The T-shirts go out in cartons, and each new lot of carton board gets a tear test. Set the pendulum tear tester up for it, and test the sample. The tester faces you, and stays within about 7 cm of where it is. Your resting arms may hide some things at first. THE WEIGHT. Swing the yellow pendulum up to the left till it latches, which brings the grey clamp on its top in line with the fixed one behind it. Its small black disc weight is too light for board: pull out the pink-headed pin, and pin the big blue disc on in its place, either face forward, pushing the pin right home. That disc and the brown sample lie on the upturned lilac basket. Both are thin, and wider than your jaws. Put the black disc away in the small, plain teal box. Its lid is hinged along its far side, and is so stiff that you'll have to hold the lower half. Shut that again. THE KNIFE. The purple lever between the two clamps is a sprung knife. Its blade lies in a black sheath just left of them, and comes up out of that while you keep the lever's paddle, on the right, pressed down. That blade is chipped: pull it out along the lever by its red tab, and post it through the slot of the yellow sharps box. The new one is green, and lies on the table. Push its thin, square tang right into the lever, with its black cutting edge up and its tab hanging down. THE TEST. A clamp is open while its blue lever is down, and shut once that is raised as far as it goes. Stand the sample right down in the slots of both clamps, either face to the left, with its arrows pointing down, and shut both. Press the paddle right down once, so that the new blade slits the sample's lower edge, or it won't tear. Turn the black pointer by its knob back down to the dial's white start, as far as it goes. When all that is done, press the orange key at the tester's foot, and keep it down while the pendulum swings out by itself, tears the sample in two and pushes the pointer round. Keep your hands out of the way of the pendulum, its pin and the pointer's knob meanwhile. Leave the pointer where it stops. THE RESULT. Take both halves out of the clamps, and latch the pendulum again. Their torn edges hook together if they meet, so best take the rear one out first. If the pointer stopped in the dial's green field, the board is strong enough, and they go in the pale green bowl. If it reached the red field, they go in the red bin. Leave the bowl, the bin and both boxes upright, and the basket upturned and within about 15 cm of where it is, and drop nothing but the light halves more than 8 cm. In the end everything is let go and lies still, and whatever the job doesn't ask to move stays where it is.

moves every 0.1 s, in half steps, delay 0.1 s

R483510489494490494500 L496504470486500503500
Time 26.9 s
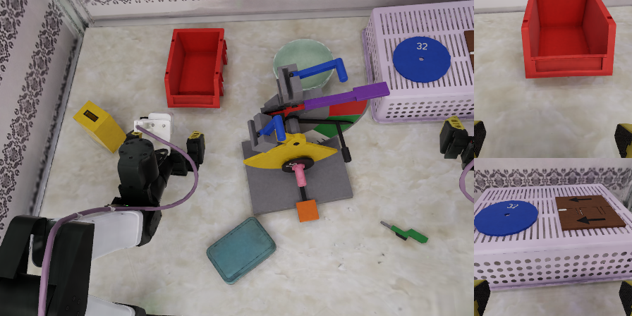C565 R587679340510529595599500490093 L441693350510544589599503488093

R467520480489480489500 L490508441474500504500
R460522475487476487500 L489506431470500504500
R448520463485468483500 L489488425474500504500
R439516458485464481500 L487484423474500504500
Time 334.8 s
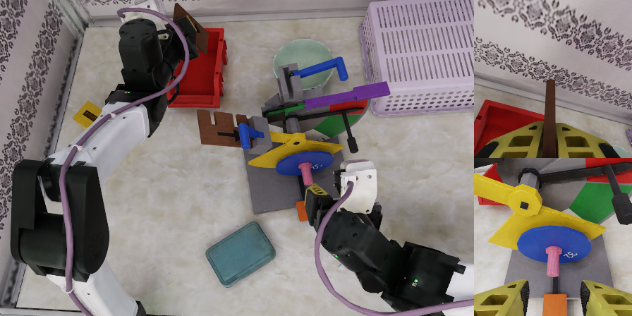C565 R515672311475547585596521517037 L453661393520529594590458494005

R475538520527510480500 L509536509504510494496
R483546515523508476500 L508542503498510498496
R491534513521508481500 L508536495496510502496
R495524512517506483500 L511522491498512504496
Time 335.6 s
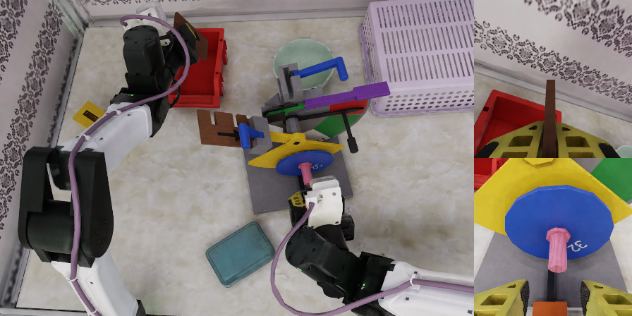C565 R509688313484541590599502516037 L451668395519532593590456497005

R508510495497500490500 L513520489498512504496
R508514493495498490500 L513518489498512504496
R507520491493498488500 L513516491500512502496
R507526488491496487500 L514512493500510502496
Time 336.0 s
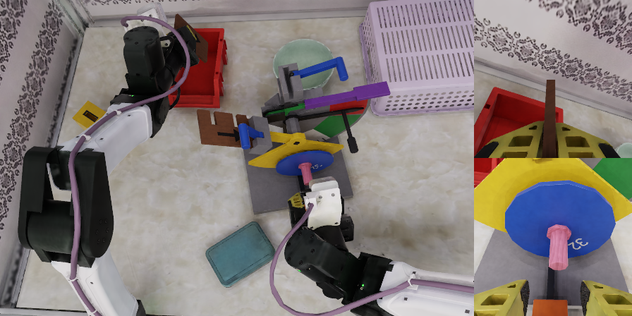C565 R509689313484542590599502517037 L451669394519533592590457497005

R507526488491496487500 L512504495502508500496
R507522490493496488500 L510496499504506500496
R507518491495498490500 L506492502
R507514491495498490500 L504490504
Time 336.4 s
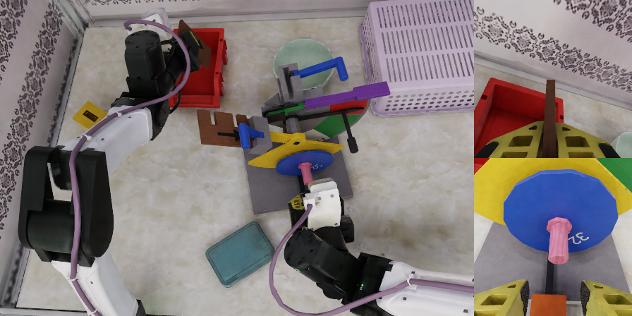C565 R509690312484544589598500518037 L452672393522535591590458494005

R507514491495498490500 L500492504
R507514491495498490500 L500494502
R506510494497498492500
R504508496498500494500
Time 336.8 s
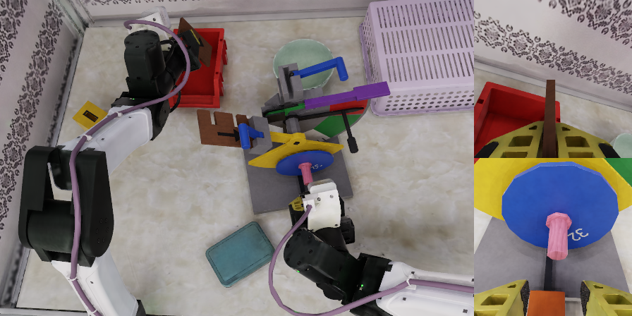C565 R510691312485545588598498518037 L453671393523533592590458492005

R504506498
hold
hold
hold
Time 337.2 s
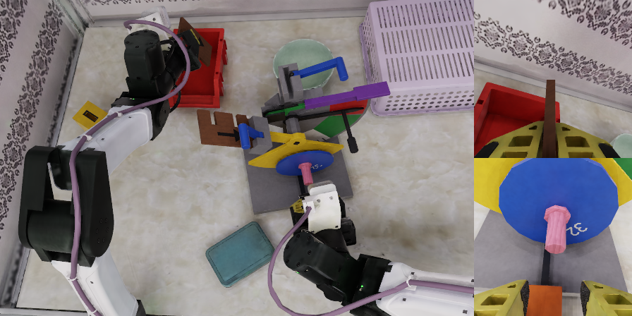C565 R510692311485546587598496518037 L453671393523533592590458492005

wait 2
R491494515502496502500 L496508506506498500496
R482490525502492502500 L495514510512498497496
R478488537502494504500 L495536510510498497496
R477482548504496506500 L492550507506498500496
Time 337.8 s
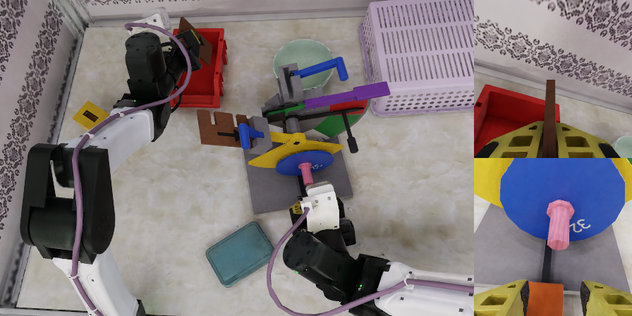C565 R510694312485548586598494520037 L453672394523530592590457491005

R473474554507498510500 L492548505
R469466554507498512500 L494538504
R471466542509498511500 L494520504
R476466538509498511500 L494516502502498500496
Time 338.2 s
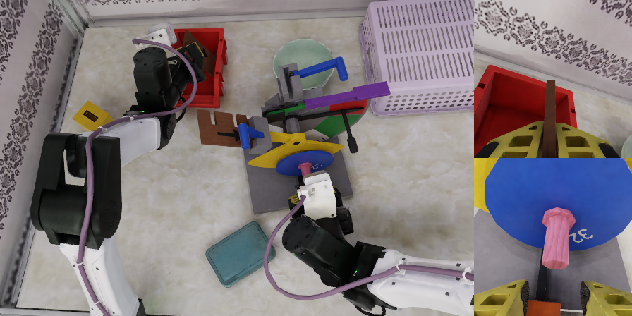C565 R510696317486549586598493520037 L453682394523531592590457491005

R482470531507500512500 L494514500
R484470531507502512500 L494518500498498500496
R484470531507502512500 L494524498
R484470529507502512500 L494526496496498500496
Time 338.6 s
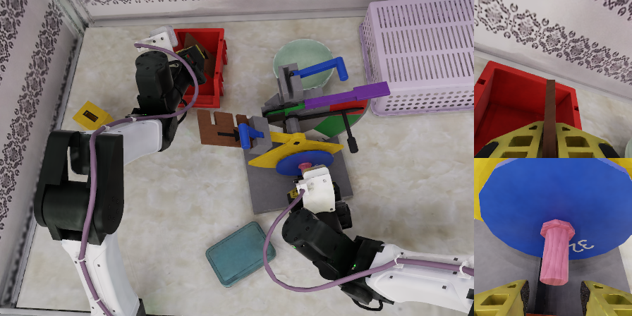C565 R510695319486549586598493520037 L453684394523530592590457491005

R486472529507502510500 L494524496496498500496
R486472529507502510500 L494522498496498500496
R484472529507502510500 L494520498
R484472525507502510500 L494514498
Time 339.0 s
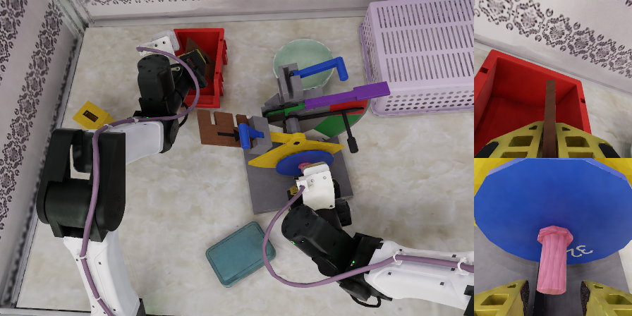C565 R510695320487549586598493519037 L452687394523532592590457492005

R483472523507502510500 L494510498
R485472521507500510500 L494506500
R487472521507500510500 L494504500
R485472521507500510500 L494506500
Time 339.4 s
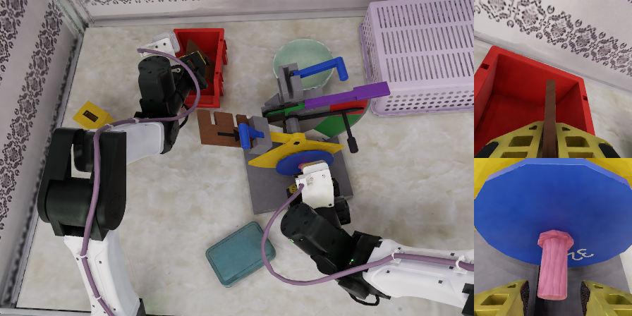C565 R509695321487549586598494519037 L452688394523532592590457492005

R487474517507500510500 L494506500
R489480511507500508500 L494506500
R492490505 L496504500
R496496502
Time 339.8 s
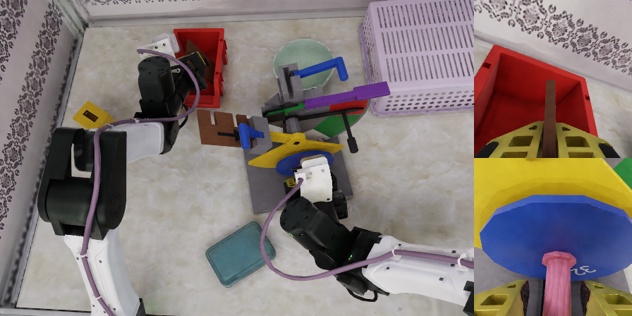C565 R508692323485546588598497518037 L452689394523533592590457493005

hold
hold
hold
hold
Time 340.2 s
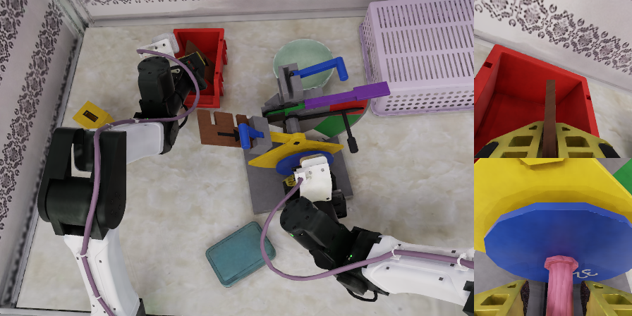C565 R508692323485545588598497518037 L452689394523533592590457493005

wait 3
R486498499497500516487 L500500500498500500528
R470498498494500532487 L500500500498500500528
R456494495491500547492 L500500500498500500520
R445492494490498559500
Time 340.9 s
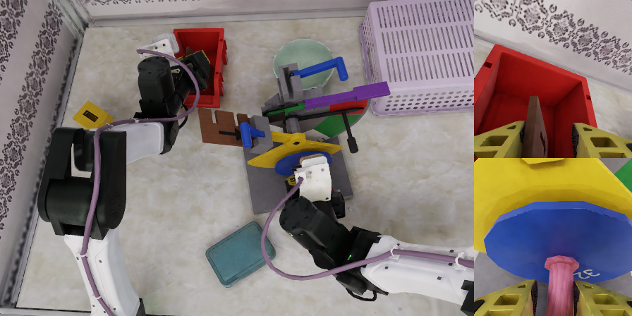C565 R506692323483545588598502518025 L452689394523533592590457493031

R437486492490498565500 L497492490492500501500
R433480490490498567500 L497482480484502503500
R433474490490498567500 L492458474486502503500
R431468490492496567500 L490422475492500501500
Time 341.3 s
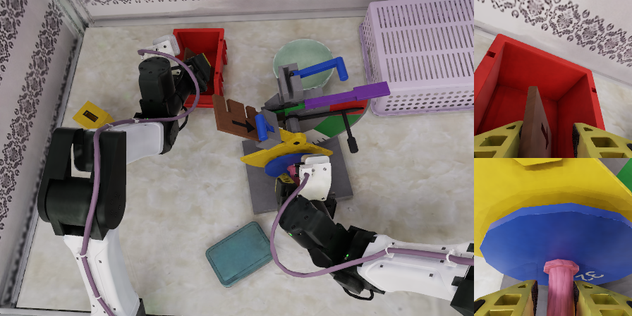C565 R501692324474544586595526515025 L452691392522538590591458495032

R429462489492494569500 L490394475500498500500
R427456487492494569500 L494392472
R439460486493496551500 L500402474504498500500
R451464487496496532500 L503414478506500500500
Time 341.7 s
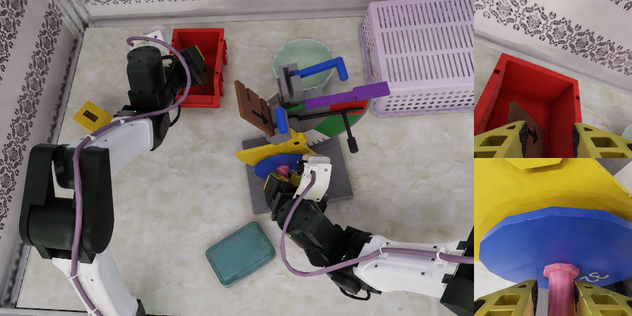C565 R496691324466540585586549512025 L450679389522538590591458496032

R461470489497496520500 L505422482508500499500
R469480488497496512500 L507428486508502499500
R473486488497496508500 L509432487508502499500
R477488487496496506500 L507442490508500499500
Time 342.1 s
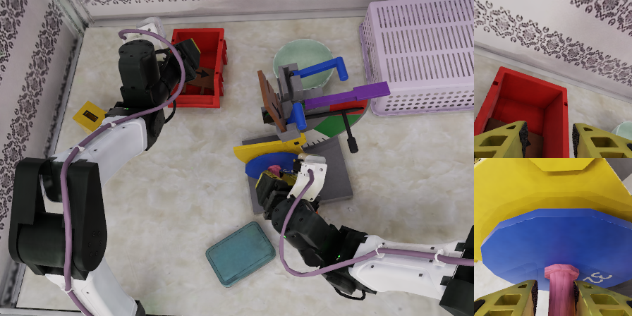C565 R492688323463538585583555511025 L450672388522537590591458495032

R475482488498496506500 L507448491508500499500
R473478488500496506500 L506454494508500499500
R471474488500494506500 L506456494506500500500
R471470488503494508500 L506456494506500500500
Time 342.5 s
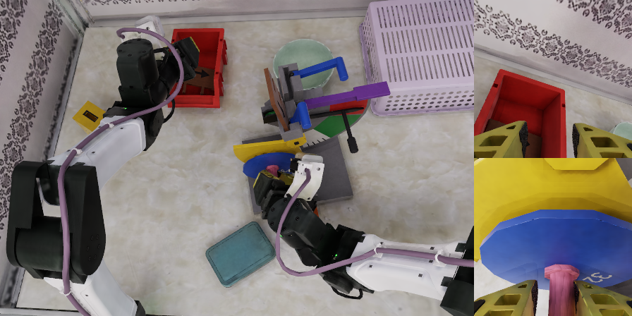C565 R491688323463539585583555511025 L450671387522536591591458495032

R471470490503494508500 L506456494506500500500
R471468490505494508500 L506458496508500499500
R473468490505494508500 L506470498
R475470490505494508500 L504488502
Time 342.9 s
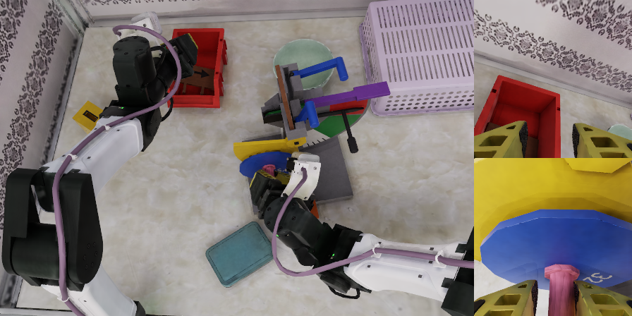C565 R490687323463539584583555511025 L450666386522534592590458494032

R479474491504494506500
R479474491502494506500
R479474489502494506500
R479474489502494506500
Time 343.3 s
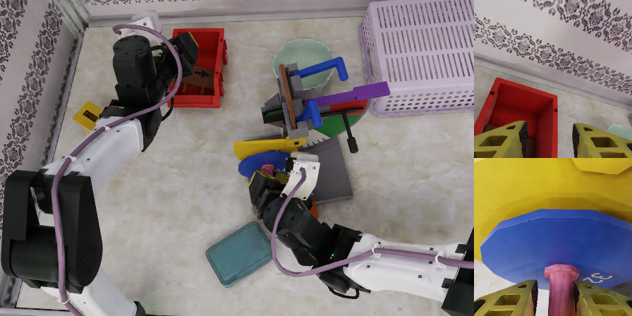C565 R489686323462538584583555512025 L451665386522533592590458494032

R483476491502496506500
R487480491502496506500
R493486492
R498490496 L500504500
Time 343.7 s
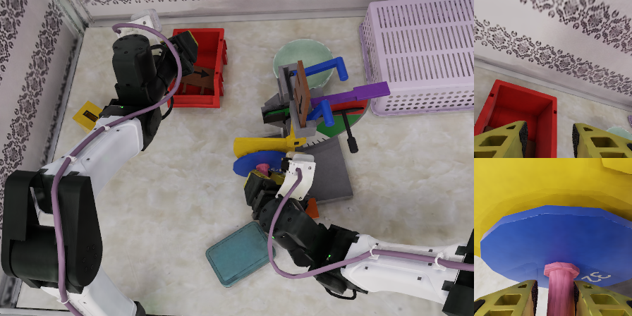C565 R487685322461537584582556513025 L451664386522533592590458494032

R498490496
R498490496 L500504500
R500490496
R500492498
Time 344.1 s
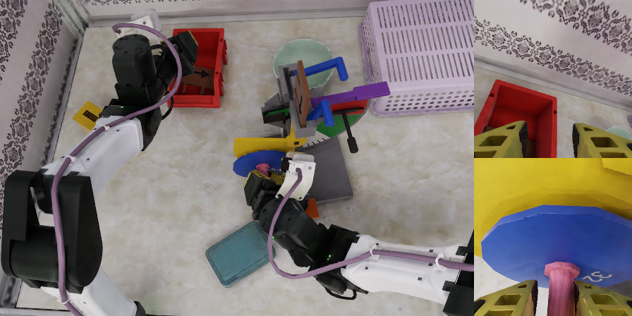C565 R487684322461537584582556513025 L451664386522533592590458494032

R500494498
R500494498
R500494498
R500494498
R500496498
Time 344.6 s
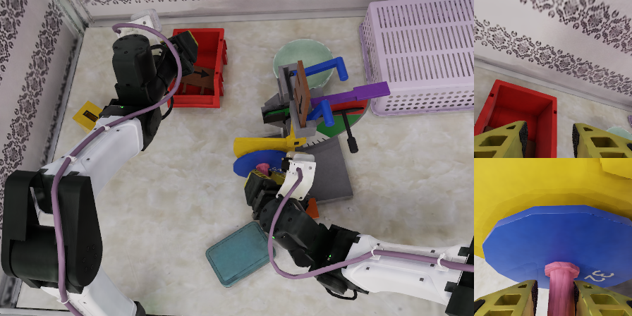C565 R488684322461537584582556513025 L451664386522533592590458494032

R498496500
R498496500
R498496500
hold
R498496500
hold
R498498502502498504504
R498496502504498506500
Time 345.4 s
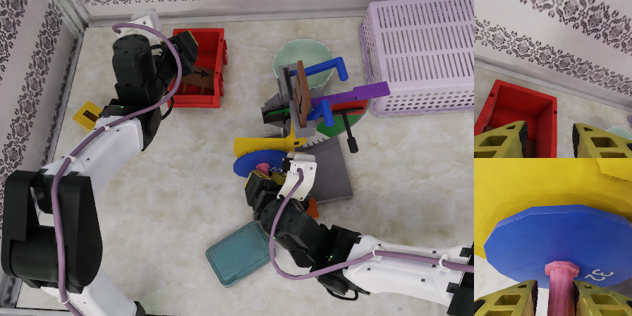C565 R488684322461537584581557514026 L451664386522533592590458494032

R502502504504498506512
R506510504502498502510
R514520505500500496505 L502498472495494510500
R522532507497502492500 L502494442489486521500
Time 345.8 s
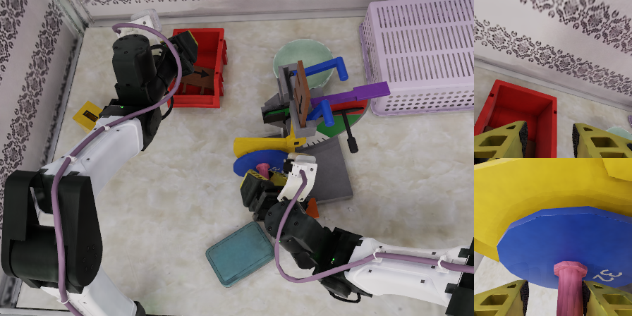C565 R487683321457533584578560516038 L451665386521533592591458494032

R525536508495504488500 L501492430490484525500
R525536508493504488500 L501474416492486527500
R525538508493504486500 L496470414494486526500
R525538508493504486500 L500476408492486529500
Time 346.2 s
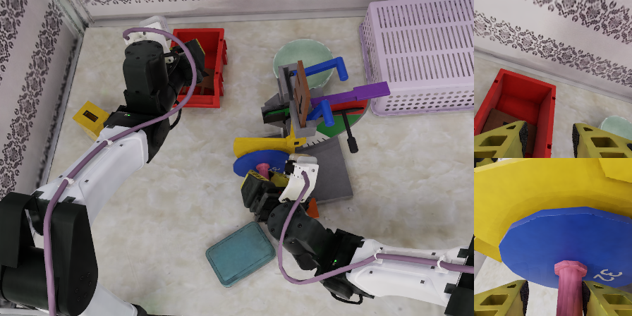C565 R487682321457531584578561517038 L454661378514537592594465499032

R523538509493504486500 L497490428492490525500
R523538509493504486500 L497490428492490525500
R523538509493504486500 L495490424492488525500
R520536507493504486500 L504484410492490527500
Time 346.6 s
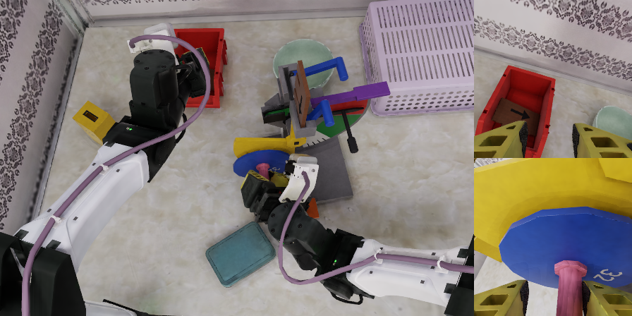C565 R487682321457531584577561517038 L457656368508539592596473503032

R518534503493502488500 L499484426493492522500
R521530489495506490500 L493482428495490522500
R524524474495510492500 L491486426494486524500
R530520464498514494500 L500480414494488524500
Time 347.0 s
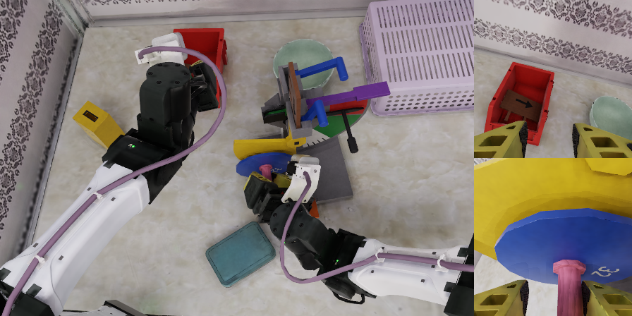C565 R489686321458534584579559516038 L461650356502539592598482505032

R528508470498516496500 L493484430495488520500
R530504466498514498500 L488476433497486520500
R534504464496514496500 L487470431499484522500
R537512453493512492500 L499456420501486522500
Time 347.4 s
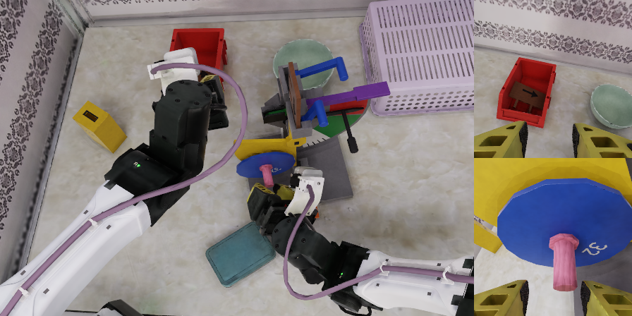C565 R490685315458534584579559516038 L464647347498540592599490506032

R532514464493512492500 L492452436503486516500
R532514468487504491500 L486446437505484514500
R534514470483498489500 L484448433505484518500
R534514464477492487500 L493446420505486520500
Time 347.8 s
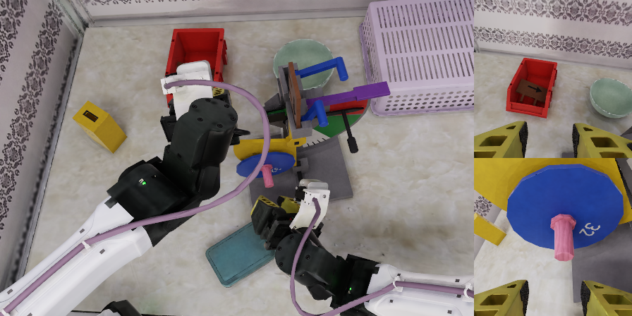C565 R492684309457536583579559515038 L469641338494538592600498508032

R526516468479492489500 L486452437505486516500
R528516470475488488500 L480450437505484518500
R536516470471486486500 L480452433505484520500
R542508469467484486500 L489448423507486522500
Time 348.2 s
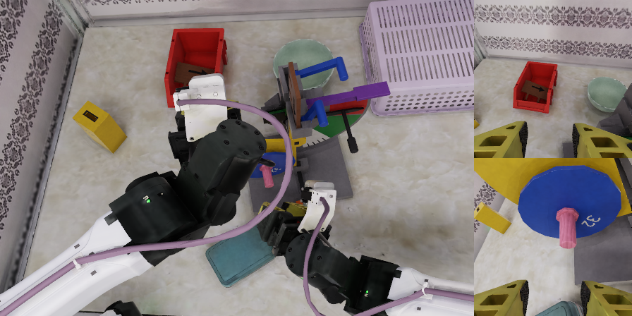C565 R493681305451542576579559518038 L473634328491535593600503509032

R541510477471488488500 L484462439505486520500
R544500475467486490500 L500480466501494510500
R550486471461484490500 L519492487498504500500
R548474473463484492500 L532494494498510494500
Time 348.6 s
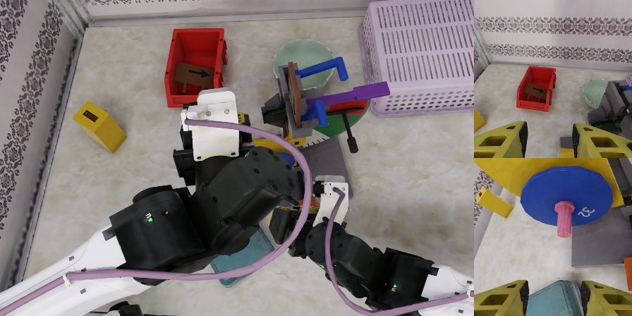C565 R499677302445551566578560518038 L477627320490532594600505508032

R542450475466484500500 L528494496498512494500
R536446474464482502500 L524494498498510494500
R540442471464482502500 L520492499500510494500
R528462474472486498500 L514494499500508498500
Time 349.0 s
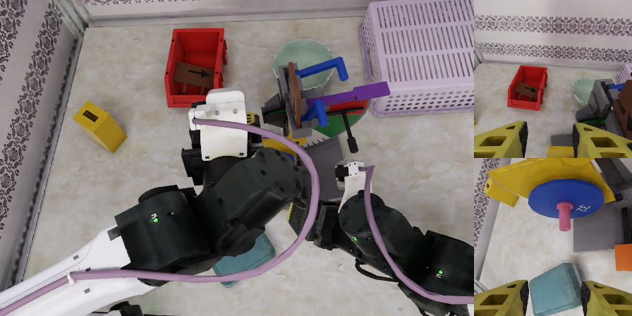C565 R506667301439557555574566515038 L480626319495533594600502505032

R525458476474484500490 L510496497500506500500
R527456478472482502490 L506498498
R533434486472482506494 L504498498
R527436484478484507500
